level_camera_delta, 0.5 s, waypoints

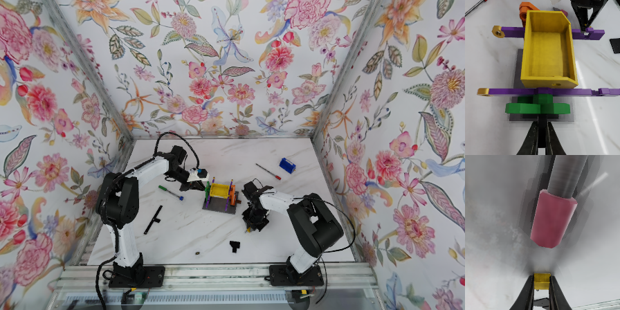R 80 885 305, -19 97 -18, 70 1 -71, 16. L -143 800 460, 69 71 -12, -16 -1 -99, 9. Camera 901, 0 77 64, 100 0 0

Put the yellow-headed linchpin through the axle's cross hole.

R487446527517484520484 L502501501501501499491
